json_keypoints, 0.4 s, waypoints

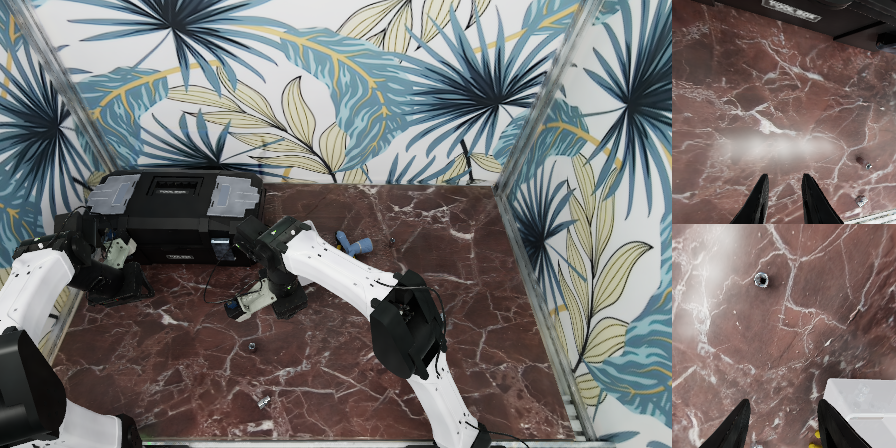R 286 40 110, 3 9 -100, 88 48 7, 51. L 297 333 129, 24 -27 -93, 11 -95 30, 27. Camera -108 -61 880, 62 -1 -78, 0 -100 1
{"right": {"points": [282.3, 29.3, 229.2, 254.2, 23.1, 107.4, 316.9, 57.1, 112.2]}, "left": {"points": [267.8, 365.5, 241.4, 299.4, 311.0, 136.6, 294.2, 355.9, 122.4]}}

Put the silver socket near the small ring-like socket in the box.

{"right": {"points": [124.3, 73.2, 184.6, 95.5, 52.2, 64.4, 155.1, 93.0, 64.7]}, "left": {"points": [267.7, 365.4, 241.5, 299.3, 311.3, 136.5, 294.2, 355.4, 122.6]}}
